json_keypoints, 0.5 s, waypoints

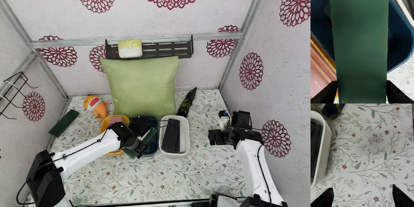R 282 -371 156, 50 1 -87, 0 -100 -1, 85. L 280 37 121, 30 -1 -95, -66 -72 -20, 71. Camera -60 -60 832, 65 -2 -76, -6 -100 -3
{"right": {"points": [222.8, -372.4, 260.6, 282.1, -318.9, 156.8, 282.4, -423.9, 156.0]}, "left": {"points": [243.0, 38.3, 235.3, 249.5, 4.0, 111.9, 309.6, 69.2, 130.1]}}

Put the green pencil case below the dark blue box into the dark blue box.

{"right": {"points": [223.1, -372.1, 260.8, 282.3, -318.3, 156.9, 282.5, -424.0, 156.1]}, "left": {"points": [290.1, -20.7, 232.2, 324.6, -25.0, 114.7, 326.2, 23.3, 123.8]}}
